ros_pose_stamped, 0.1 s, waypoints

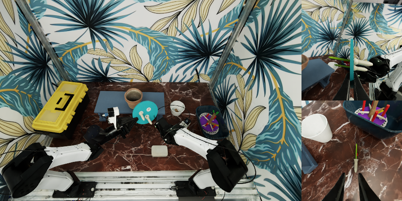R 273 -243 84, 50 -43 -75, -72 -68 -9, 30. L 255 1 277, 44 -86 24, -86 -34 37, 6. Camera -115 -56 882, 62 -2 -78, -1 -100 2
right_pose: {position: {x: 0.2730, y: -0.2432, z: 0.0841}, orientation: {x: 0.854, y: -0.384, z: 0.337, w: 0.101}}
right_gripper: {position: 0.0295}
left_pose: {position: {x: 0.2545, y: 0.0008, z: 0.2766}, orientation: {x: 0.579, y: -0.212, z: 0.578, w: 0.535}}
left_gripper: {position: 0.0059}

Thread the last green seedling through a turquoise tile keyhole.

right_pose: {position: {x: 0.2744, y: -0.2574, z: 0.0654}, orientation: {x: 0.832, y: -0.387, z: 0.365, w: 0.157}}
right_gripper: {position: 0.0302}
left_pose: {position: {x: 0.2543, y: 0.0009, z: 0.2756}, orientation: {x: 0.582, y: -0.212, z: 0.576, w: 0.533}}
left_gripper: {position: 0.0000}
